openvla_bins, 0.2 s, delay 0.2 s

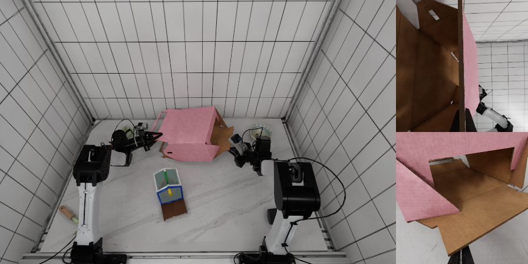R 152 88 980, -64 -17 75, 65 -64 41, 0. L -190 18 1024, 93 -29 22, -2 -65 -76, 3. Camera 898, -1 -66 -75

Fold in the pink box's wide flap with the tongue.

133 136 126 125 127 127 0 128 126 129 126 125 125 0
